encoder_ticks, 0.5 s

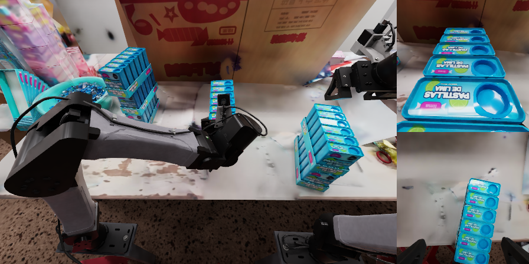R joints -12 76 100 -84 -5 -11, 277 -350 315, 49 0 -87, 0 -100 0, 92. L joints -67 107 70 4 -62 -35, 322 -53 187, 97 -2 -25, 0 -100 8, 81. Camera -81 -3 564, 67 5 -74, 5 -100 -3
1907,2916,3185,1091,1988,1926,92,1287,3266,2848,2093,1347,1651,81

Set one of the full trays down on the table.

1907,2916,3185,1091,1988,1926,92,1244,3373,2850,2056,1256,1575,62
